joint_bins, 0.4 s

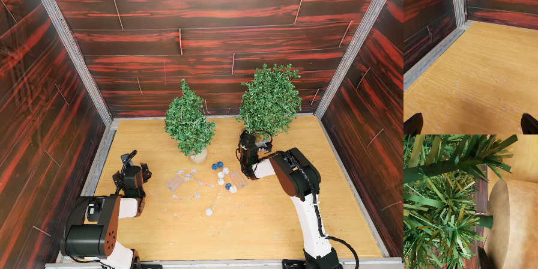R joints 28 134 71 54 31 98, 569 -152 77, 98 -14 -14, -14 7 -99, 18. L joints 0 89 23 42 -25 -9, 377 369 86, 83 41 -37, 42 -91 -5, 91. Camera -122 47 879, 65 1 -76, -1 -100 -3

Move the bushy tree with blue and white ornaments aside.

130 130 138 123 136 129 50 128 128 128 128 128 128 255
